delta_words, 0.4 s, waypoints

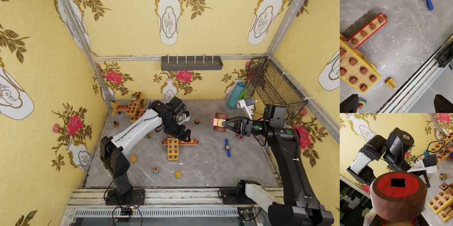R 224 486 352, -98 5 21, 19 67 72, 31. L 49 643 379, 44 90 -4, 71 -37 -60, 88. Camera 882, -1 76 65, 100 2 0

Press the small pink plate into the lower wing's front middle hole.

R down 3 away 1 tipnear 1 close 31 L left 25 down 52 away 33 tipaway 10 ccw 21 tipleft 13 close 1
